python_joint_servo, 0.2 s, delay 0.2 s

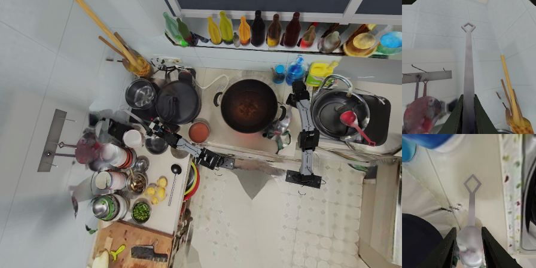R joints 16 135 126 -73 -3 31, 469 -133 81, 12 9 -99, -24 -96 -11, 45. L joints 74 81 61 59 3 7, 125 675 505, 27 72 64, 96 -25 -13, 17. Camera -16 -7 1622, 11 28 -95, 21 -95 -25
right.servo_j([0.286, 2.354, 2.194, -1.269, -0.053, 0.543])
right.gripper.move(0.045)
left.servo_j([1.289, 1.410, 1.070, 1.030, 0.060, 0.123])
left.gripper.move(0.017)

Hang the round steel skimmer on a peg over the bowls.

right.servo_j([0.291, 2.363, 2.200, -1.253, -0.004, 0.562])
right.gripper.move(0.044)
left.servo_j([1.385, 1.734, 1.406, 0.893, 0.005, 0.002])
left.gripper.move(0.000)
